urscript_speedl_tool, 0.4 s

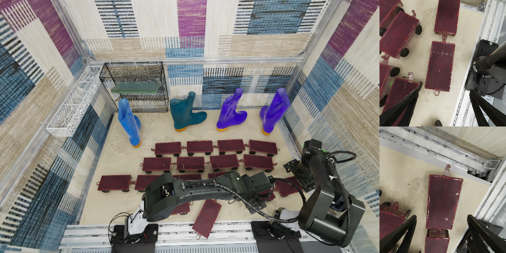R 489 784 309, 20 98 2, 36 -6 -93, 92. L 258 760 236, 49 85 17, 35 -1 -94, 92. Camera 879, -1 78 63, 100 2 0

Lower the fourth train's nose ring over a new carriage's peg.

speedl(in_tool([-0.086, -0.048, -0.004, 0.21, -0.16, -1.33]), a=5) # right
rq_move(0) # right
speedl(in_tool([-0.205, -0.028, -0.116, 0.37, 0.05, -0.61]), a=5) # left
rq_move(0) # left
